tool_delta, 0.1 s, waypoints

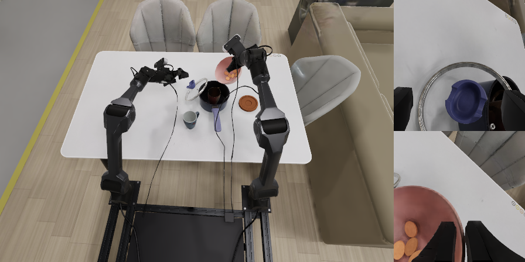R 174 658 725, -11 69 72, 76 -40 51, 7. L -96 819 764, 66 58 48, 72 -66 -20, 79. Camera 955, -1 88 48, 100 1 0

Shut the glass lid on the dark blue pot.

R499500501500500499494 L485509502492492495501
